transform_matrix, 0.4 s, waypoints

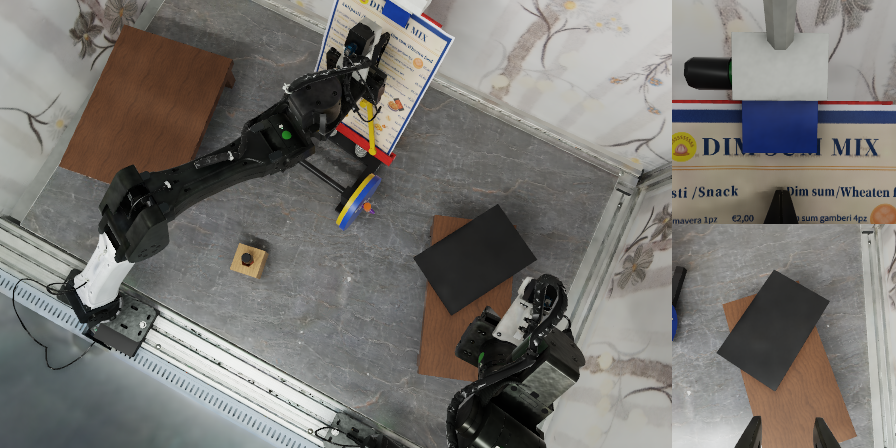R 301 -330 293, 58 1 -82, 3 -100 0, 32. L 623 17 293, 99 -17 -2, -17 -99 1, 0. Camera 203 -118 1022, 16 9 -98, 46 -89 -1
right matrix: 0.817 0.025 0.576 0.301 0.021 -1.000 0.013 -0.330 0.576 0.001 -0.817 0.293; gripper: 0.032
left matrix: 0.023 -0.169 0.985 0.623 0.008 -0.986 -0.169 0.017 1.000 0.012 -0.021 0.293; gripper: 0.000

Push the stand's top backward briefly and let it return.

right matrix: 0.818 0.025 0.574 0.301 0.021 -1.000 0.014 -0.330 0.575 0.001 -0.818 0.293
left matrix: 0.036 -0.153 0.987 0.624 -0.002 -0.988 -0.154 0.019 0.999 0.004 -0.036 0.287
